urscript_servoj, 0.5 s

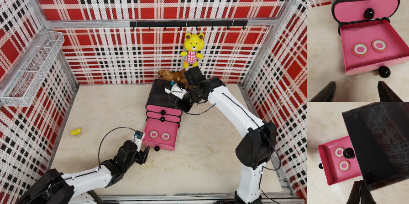R joints 26 112 111 -61 -17 -28, 407 -56 218, 27 44 -86, 85 -53 0, 0. L joints -41 70 17 20 -12 -8, 269 115 84, 75 -38 -54, -45 -89 1, 63. Camera -124 61 896, 63 -1 -77, -1 -100 0
servoj([0.4508, 1.9480, 1.9350, -1.0682, -0.2932, -0.4950]) # right
rq_move(255) # right
servoj([-0.7184, 1.2295, 0.3038, 0.3495, -0.2149, -0.1416]) # left
rq_move(69) # left

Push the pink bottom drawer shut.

servoj([0.3169, 2.1307, 2.0302, -0.5366, -0.2808, -0.2011]) # right
servoj([-1.1002, 1.7529, 0.4702, 0.6684, -0.7408, -0.4609]) # left
rq_move(85) # left
